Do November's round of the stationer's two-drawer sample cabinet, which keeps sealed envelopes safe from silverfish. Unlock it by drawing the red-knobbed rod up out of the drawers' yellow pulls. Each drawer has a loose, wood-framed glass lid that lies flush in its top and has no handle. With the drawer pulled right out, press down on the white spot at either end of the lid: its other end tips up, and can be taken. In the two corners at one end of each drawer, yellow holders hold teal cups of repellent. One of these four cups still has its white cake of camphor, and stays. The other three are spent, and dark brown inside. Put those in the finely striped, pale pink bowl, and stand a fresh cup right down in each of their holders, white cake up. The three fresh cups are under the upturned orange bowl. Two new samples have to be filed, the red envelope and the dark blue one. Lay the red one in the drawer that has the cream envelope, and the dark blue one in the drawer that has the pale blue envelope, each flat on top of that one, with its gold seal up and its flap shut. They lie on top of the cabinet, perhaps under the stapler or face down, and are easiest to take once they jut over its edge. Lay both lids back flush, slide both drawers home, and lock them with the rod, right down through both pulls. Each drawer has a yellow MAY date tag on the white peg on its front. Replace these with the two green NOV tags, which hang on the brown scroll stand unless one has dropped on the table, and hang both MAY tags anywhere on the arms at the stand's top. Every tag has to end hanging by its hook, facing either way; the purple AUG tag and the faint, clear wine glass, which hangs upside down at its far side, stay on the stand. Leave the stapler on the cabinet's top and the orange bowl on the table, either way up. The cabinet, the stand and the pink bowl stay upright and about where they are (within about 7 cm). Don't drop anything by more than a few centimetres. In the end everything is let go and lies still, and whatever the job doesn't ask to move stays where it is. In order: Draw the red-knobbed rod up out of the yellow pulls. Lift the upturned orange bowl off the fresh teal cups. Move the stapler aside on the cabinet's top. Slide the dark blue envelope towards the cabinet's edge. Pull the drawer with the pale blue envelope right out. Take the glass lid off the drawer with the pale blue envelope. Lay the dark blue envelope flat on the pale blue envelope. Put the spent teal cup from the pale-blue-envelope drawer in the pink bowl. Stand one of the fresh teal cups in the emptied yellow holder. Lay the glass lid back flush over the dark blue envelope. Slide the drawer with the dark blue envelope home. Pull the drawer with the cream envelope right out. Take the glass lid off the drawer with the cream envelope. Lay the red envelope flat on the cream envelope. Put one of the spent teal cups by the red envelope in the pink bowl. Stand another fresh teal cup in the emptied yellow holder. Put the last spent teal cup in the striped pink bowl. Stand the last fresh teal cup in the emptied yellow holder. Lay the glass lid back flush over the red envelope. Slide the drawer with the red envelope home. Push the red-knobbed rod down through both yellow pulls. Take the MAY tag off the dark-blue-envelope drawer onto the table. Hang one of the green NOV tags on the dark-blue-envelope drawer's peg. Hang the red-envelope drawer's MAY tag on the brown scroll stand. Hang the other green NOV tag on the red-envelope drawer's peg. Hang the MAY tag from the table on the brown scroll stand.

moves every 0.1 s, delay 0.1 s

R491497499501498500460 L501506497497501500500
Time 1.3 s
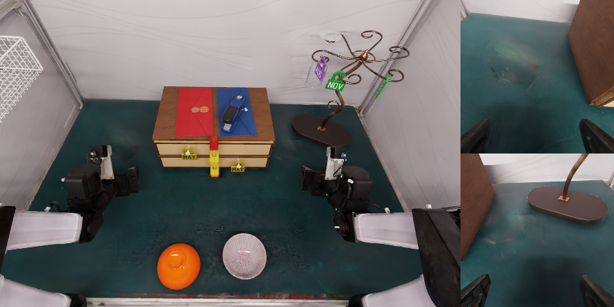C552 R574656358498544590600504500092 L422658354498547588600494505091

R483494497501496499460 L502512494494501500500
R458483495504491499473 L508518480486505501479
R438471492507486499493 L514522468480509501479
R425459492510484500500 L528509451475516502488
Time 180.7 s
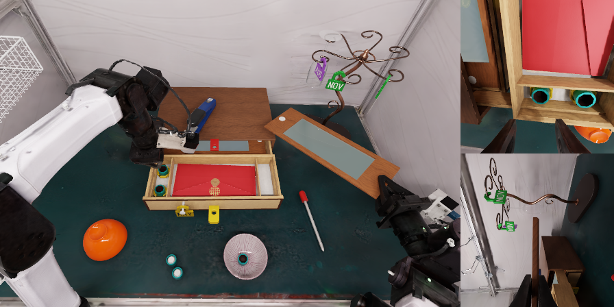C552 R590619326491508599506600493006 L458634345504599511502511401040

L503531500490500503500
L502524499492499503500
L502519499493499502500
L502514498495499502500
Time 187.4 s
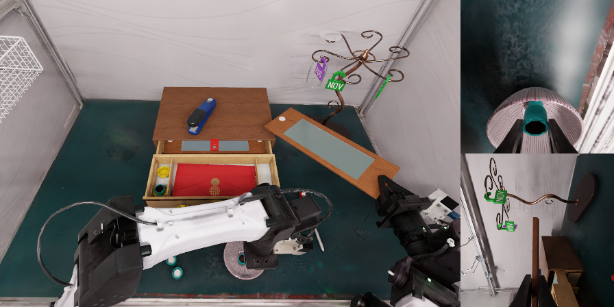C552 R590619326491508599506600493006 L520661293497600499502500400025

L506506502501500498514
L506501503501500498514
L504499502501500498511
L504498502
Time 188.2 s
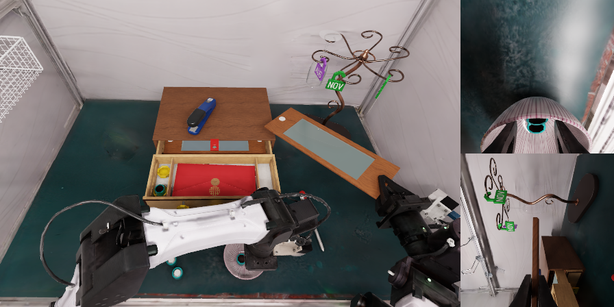C552 R590619326491508599506600493006 L521662294499600500502500400038

L484468500501512499500
L470458501502519497500
L443461500502524497500
L425466501501525497500
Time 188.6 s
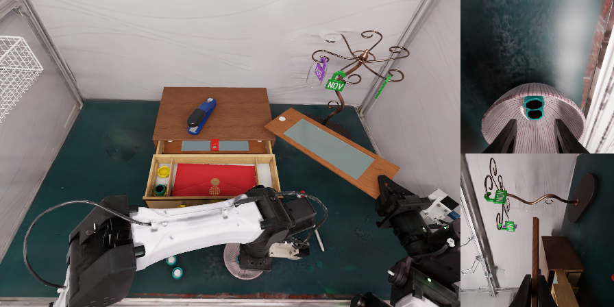C552 R590619326491508599506600493006 L513656292498600500489500401038

L417480502501526497500
L421491503502527497500
L428502503503527496500
L433507505504526495500
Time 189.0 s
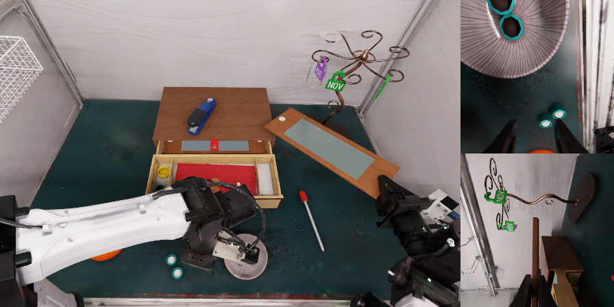C552 R590619326491508599506600493006 L483654292497600499469498405038

L450514505503522495500
L465519504503518496500
L485519503502514497500
L494517502502510498500
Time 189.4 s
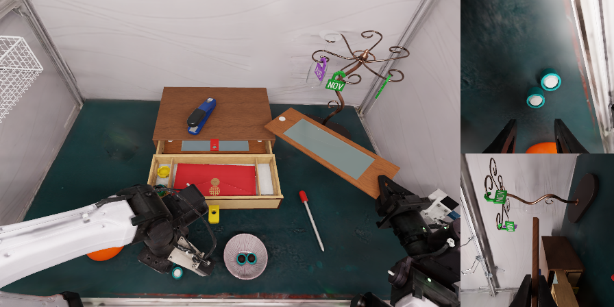C552 R590619326491508599506600493006 L467661291497600498455497411038

L502507504502506497500
L503502505502504497500
L502499504501502497500
L500499502
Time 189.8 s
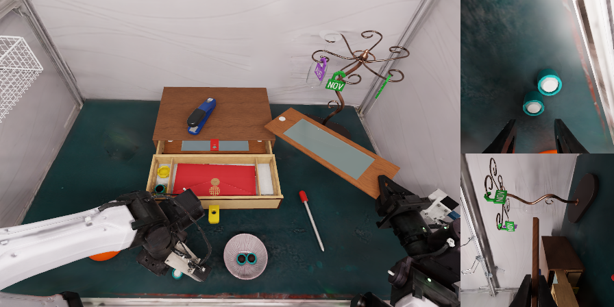C552 R590619326491508599506600493006 L468663292499600500451500413038

hold
hold
L500498500
L501498500
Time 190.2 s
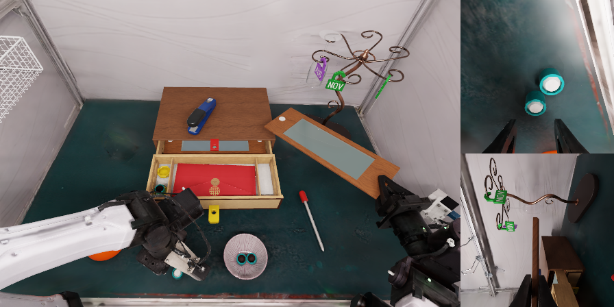C552 R590619326491508599506600493006 L467663292499600500451500413038

L501498499
L501498499
L501498499
hold
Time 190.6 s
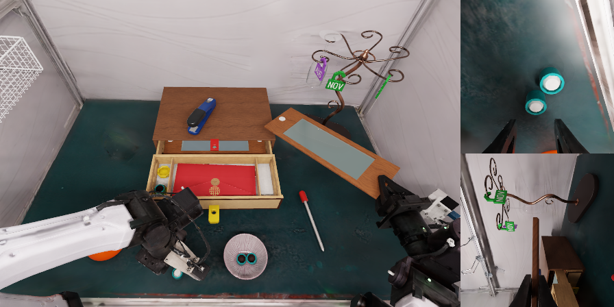C552 R590619326491508599506600493006 L467663292500600500450500413038

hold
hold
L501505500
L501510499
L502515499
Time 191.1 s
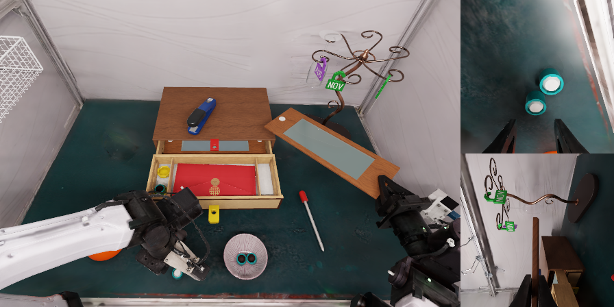C552 R590619326491508599506600493006 L467663292501600500450500413038

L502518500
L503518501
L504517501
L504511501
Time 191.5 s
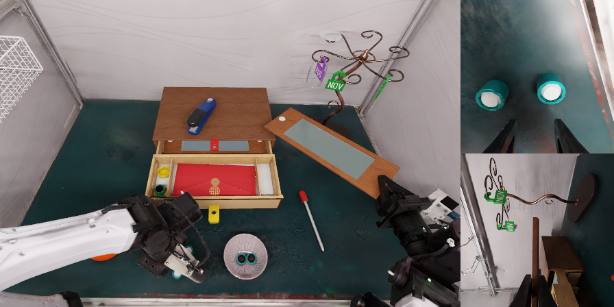C552 R590619326491508599506600493006 L467668292500600500450500413038

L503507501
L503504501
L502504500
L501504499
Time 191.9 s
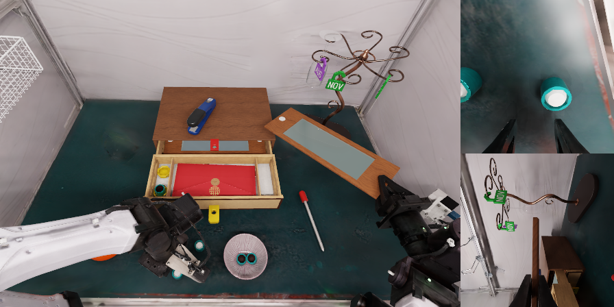C552 R590619326491508599506600493006 L468669292501600501450501413038

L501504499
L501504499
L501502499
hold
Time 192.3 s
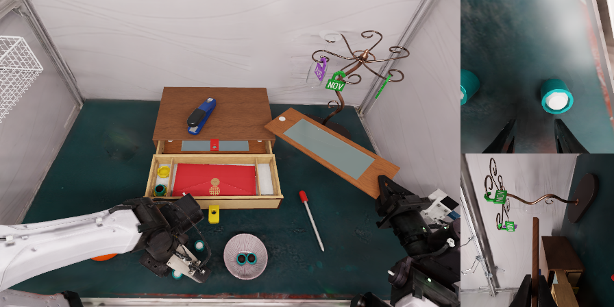C552 R590619326491508599506600493006 L468670292501600500450500413038

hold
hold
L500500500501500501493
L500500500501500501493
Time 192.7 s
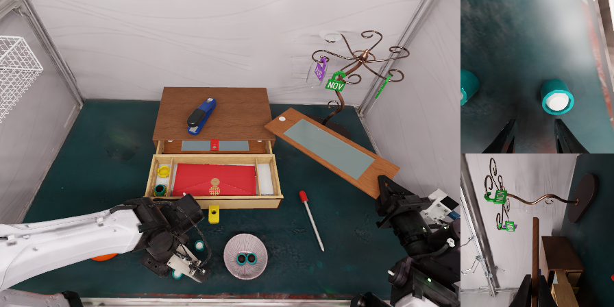C552 R590619326491508599506600493006 L468670292501600500451500413035

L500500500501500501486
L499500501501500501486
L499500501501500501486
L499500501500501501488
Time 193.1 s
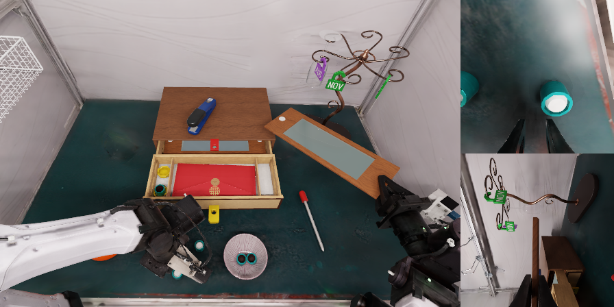C552 R590619326491508599506600493006 L468670292500600500451500413018

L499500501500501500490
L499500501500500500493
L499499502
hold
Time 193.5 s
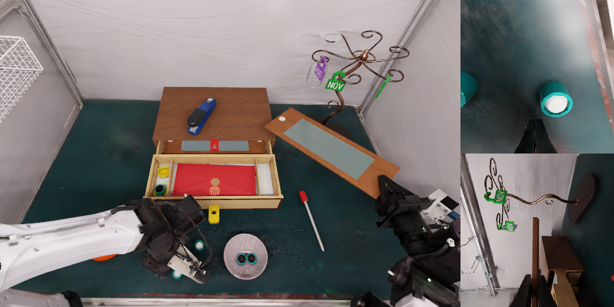C552 R590619326491508599506600493006 L468670292500600500451500413000

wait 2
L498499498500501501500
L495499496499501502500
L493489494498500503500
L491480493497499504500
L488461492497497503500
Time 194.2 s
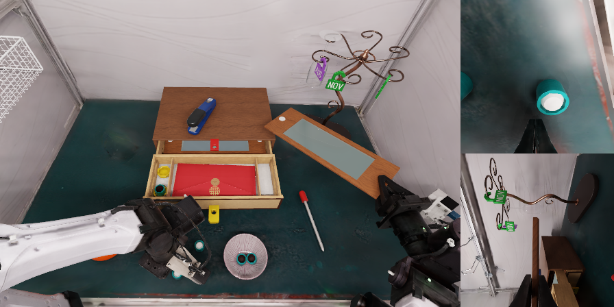C552 R590619326491508599506600493006 L466669291497600498451496413000

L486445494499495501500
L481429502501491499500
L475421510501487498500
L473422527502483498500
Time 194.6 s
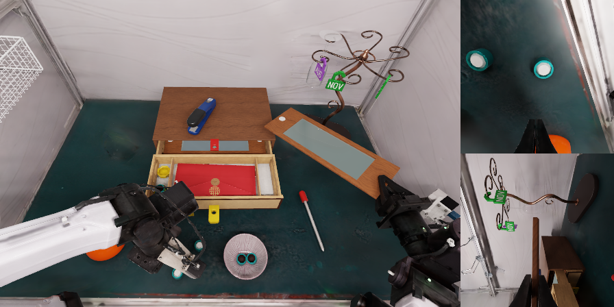C552 R590619326491508599506600493006 L464649294501600502456502410000

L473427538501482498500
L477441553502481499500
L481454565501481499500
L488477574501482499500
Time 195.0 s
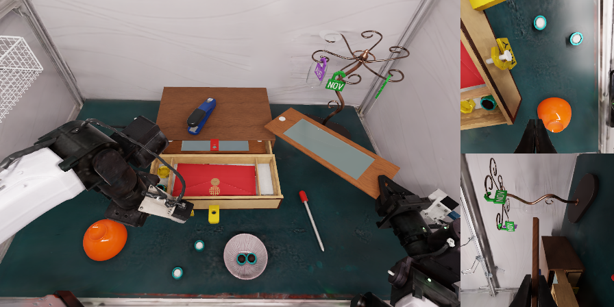C552 R590619326491508599506600493006 L458627313505599509479510403000

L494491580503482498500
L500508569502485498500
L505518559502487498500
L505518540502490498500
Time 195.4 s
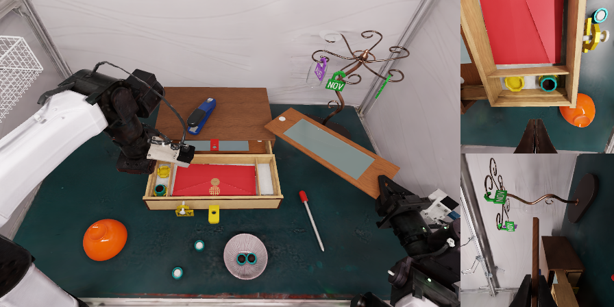C552 R590619326491508599506600493006 L457628337504599510495510401000

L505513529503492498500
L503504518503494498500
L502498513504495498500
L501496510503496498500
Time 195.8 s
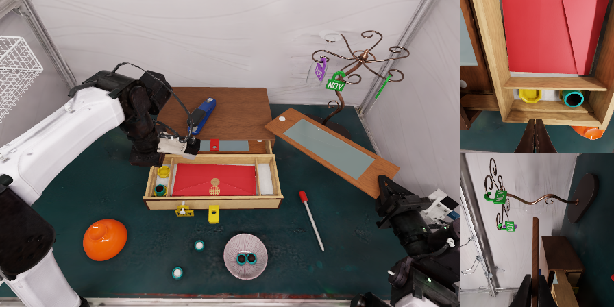C552 R590619326491508599506600493006 L458632342504599510499510401000

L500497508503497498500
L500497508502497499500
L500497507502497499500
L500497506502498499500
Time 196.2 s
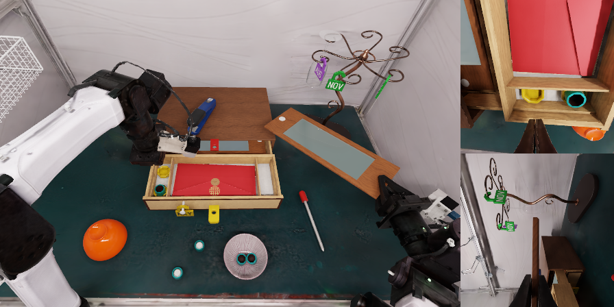C552 R590619326491508599506600493006 L459631343504599511501511401000

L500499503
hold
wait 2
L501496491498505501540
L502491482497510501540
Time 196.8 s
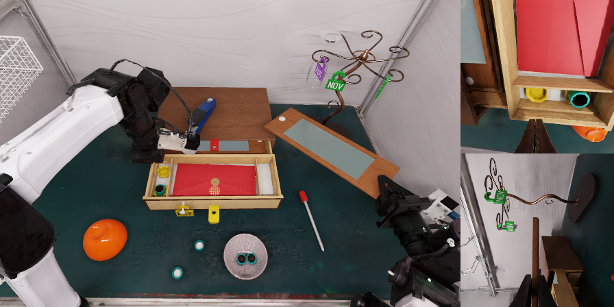C552 R590619326491508599506600493006 L458631344504599512502512401009

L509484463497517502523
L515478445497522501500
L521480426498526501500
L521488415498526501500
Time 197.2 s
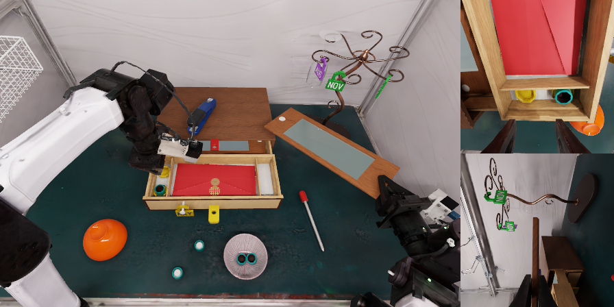C552 R590619326491508599506600493006 L462627333505599510486511402040

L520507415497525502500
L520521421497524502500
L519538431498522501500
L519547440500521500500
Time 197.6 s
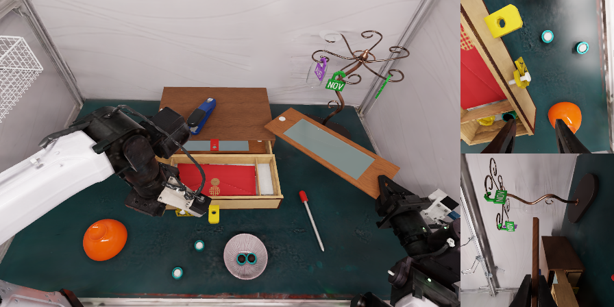C552 R590619326491508599506600493006 L469632306504600505459506409040

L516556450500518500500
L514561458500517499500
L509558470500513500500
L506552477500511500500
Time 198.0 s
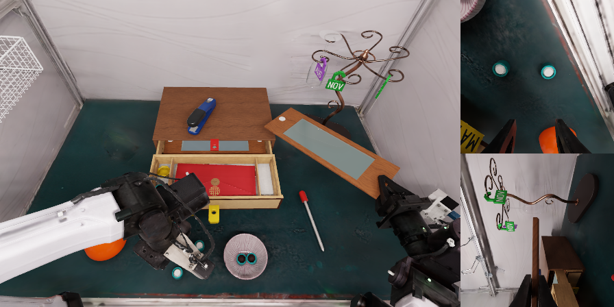C552 R590619326491508599506600493006 L471652289499600500442499419040

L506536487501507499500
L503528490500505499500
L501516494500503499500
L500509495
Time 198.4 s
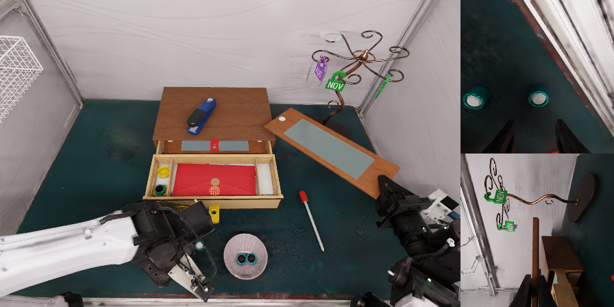C552 R590619326491508599506600493006 L472662286500600500438500422040

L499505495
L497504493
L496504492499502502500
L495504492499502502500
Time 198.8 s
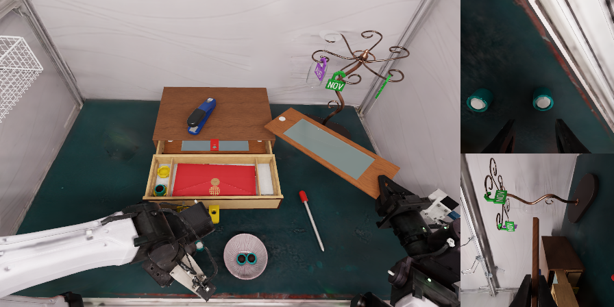C552 R590619326491508599506600493006 L473662286502600501437502422040

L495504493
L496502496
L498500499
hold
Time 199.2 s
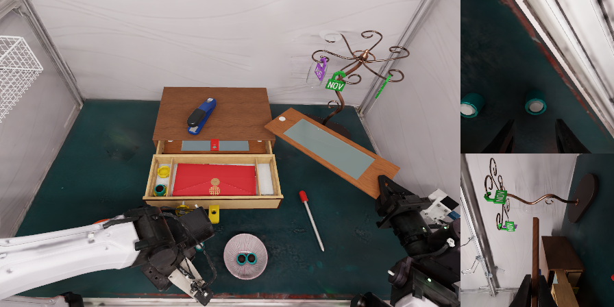C552 R590619326491508599506600493006 L472663285500600500436500423040

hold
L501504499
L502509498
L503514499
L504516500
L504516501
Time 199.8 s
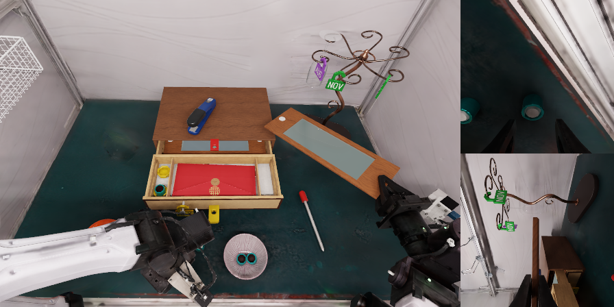C552 R590619326491508599506600493006 L472666284500600500436500423040

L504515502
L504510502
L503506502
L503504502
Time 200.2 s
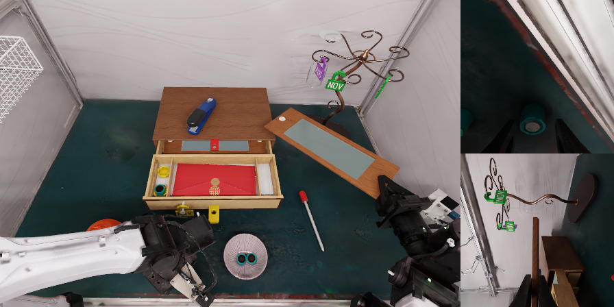C552 R590619326491508599506600493006 L472669284500600500436500423040

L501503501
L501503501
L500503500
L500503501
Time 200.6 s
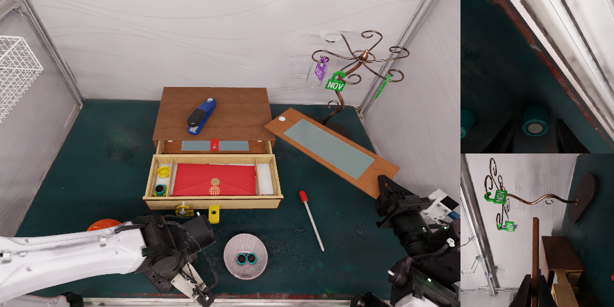C552 R590619326491508599506600493006 L473669284500600501436501423040

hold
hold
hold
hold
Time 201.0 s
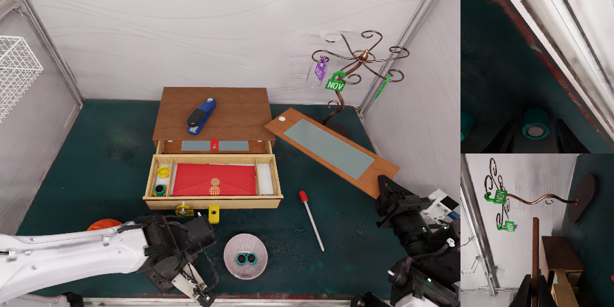C552 R590619326491508599506600493006 L473670284500600500436500423040

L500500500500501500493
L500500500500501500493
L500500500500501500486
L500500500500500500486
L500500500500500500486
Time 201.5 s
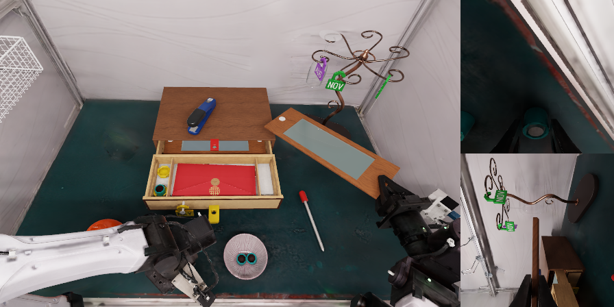C552 R590619326491508599506600493006 L473670284500600500436500423025

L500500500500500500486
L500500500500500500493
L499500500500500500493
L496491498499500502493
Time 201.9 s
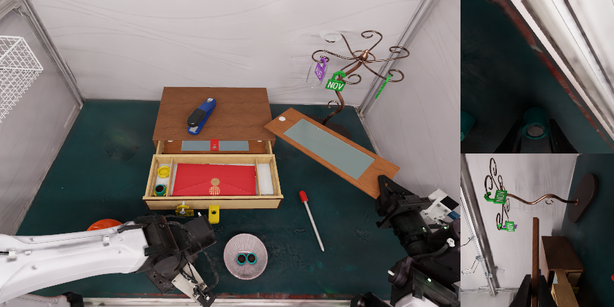C552 R590619326491508599506600493006 L473670284500600500436500423025

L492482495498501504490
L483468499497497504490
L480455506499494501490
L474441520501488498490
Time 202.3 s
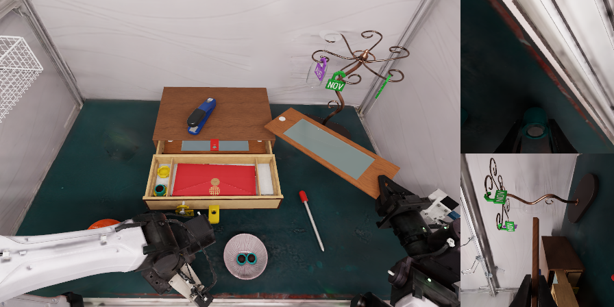C552 R590619326491508599506600493006 L470664284497600499438497422025

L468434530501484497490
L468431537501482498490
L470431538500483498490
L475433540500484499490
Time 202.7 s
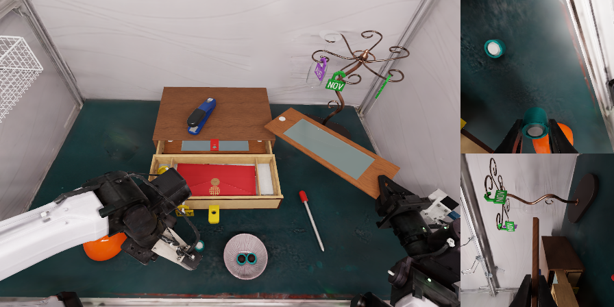C552 R590619326491508599506600493006 L462644299503600504457505410025

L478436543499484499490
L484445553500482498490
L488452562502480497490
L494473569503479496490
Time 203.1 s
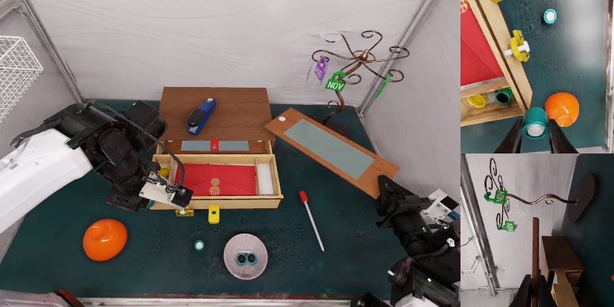C552 R590619326491508599506600493006 L458624320504599509477510403025

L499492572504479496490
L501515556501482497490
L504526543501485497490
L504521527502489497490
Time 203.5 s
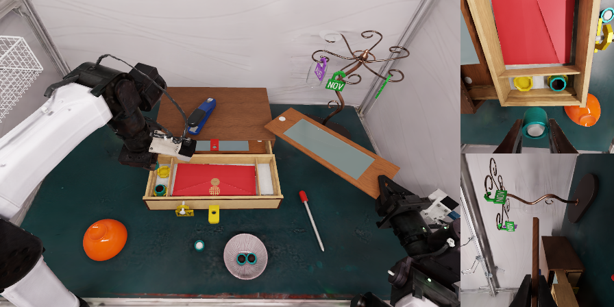C552 R590619326491508599506600493006 L457628339503599510495510401025

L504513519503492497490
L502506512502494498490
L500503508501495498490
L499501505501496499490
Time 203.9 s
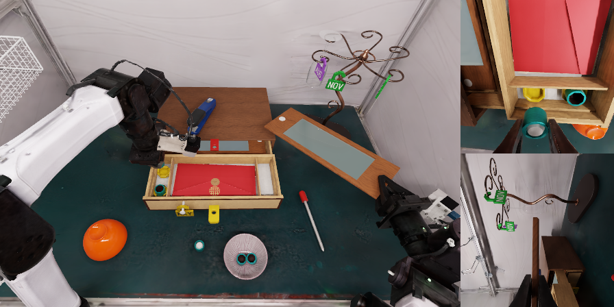C552 R590619326491508599506600493006 L459632342504599511499511401025

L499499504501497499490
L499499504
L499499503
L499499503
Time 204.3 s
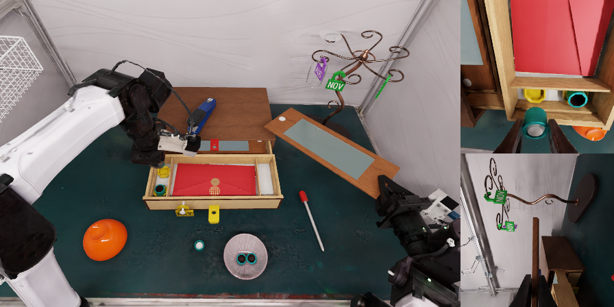C552 R590619326491508599506600493006 L458632343504599511501511401025

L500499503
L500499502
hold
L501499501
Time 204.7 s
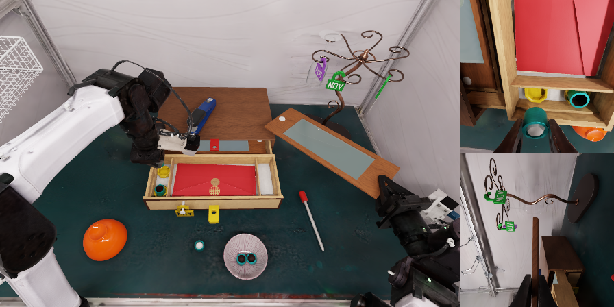C552 R590619326491508599506600493006 L458632343504599512502512401025

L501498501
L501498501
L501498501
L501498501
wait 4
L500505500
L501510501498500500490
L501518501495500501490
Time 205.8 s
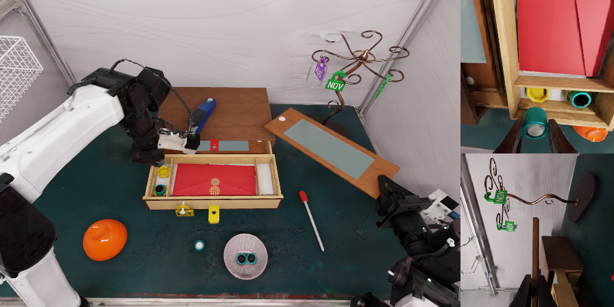C552 R590619326491508599506600493006 L458631344504599513502512401025

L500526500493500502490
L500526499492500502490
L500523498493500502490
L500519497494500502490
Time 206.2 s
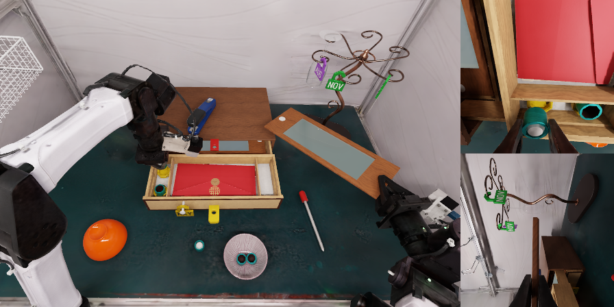C552 R590619326491508599506600493006 L459638346502600507502507400025

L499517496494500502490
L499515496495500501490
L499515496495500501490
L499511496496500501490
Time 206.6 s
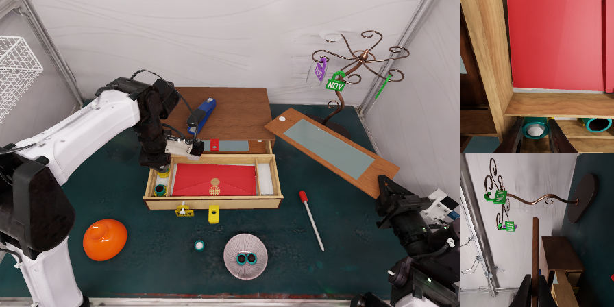C552 R590619326491508599506600493006 L459642346501600503502503400025

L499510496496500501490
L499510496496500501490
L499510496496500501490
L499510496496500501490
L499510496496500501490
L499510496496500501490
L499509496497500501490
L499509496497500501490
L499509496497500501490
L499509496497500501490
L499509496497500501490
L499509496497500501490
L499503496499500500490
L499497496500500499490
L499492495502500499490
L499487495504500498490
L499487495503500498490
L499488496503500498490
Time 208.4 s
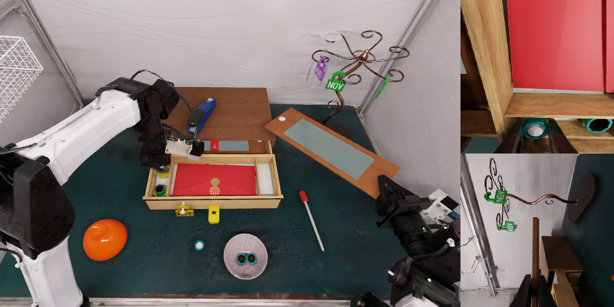C552 R590619326491508599506600493006 L459642346501600503502503400025

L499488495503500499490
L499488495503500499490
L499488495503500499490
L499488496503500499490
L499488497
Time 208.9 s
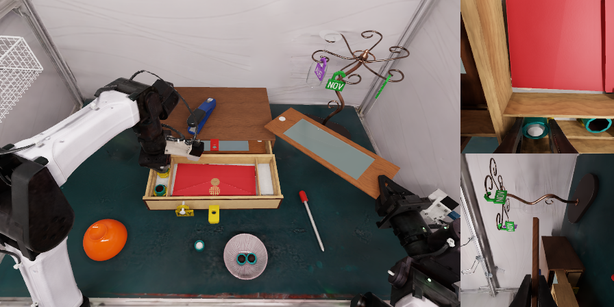C552 R590619326491508599506600493006 L459642345501600504502504400025

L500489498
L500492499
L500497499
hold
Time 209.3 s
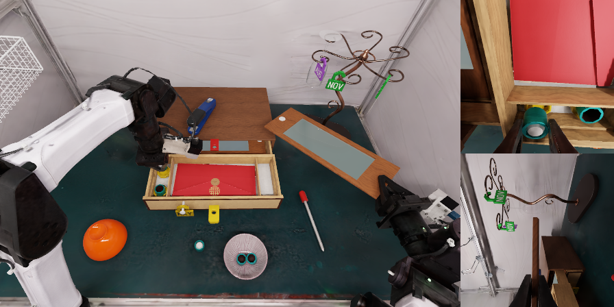C552 R590619326491508599506600493006 L459638345502600507502507400025

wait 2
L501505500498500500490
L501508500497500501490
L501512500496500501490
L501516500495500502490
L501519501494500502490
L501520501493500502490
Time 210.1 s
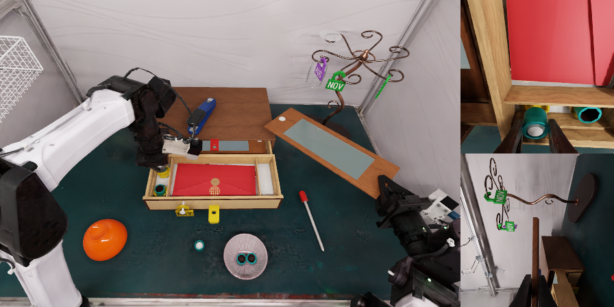C552 R590619326491508599506600493006 L458640344501600504503504400025

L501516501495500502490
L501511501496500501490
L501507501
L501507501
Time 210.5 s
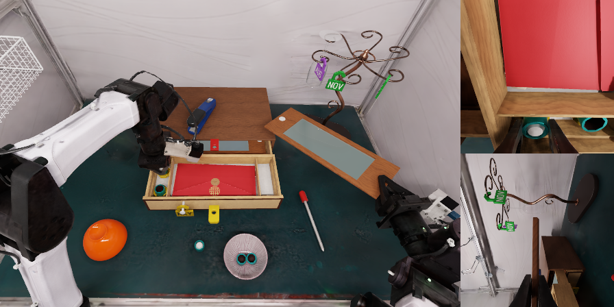C552 R590619326491508599506600493006 L458642344500600502503502400025

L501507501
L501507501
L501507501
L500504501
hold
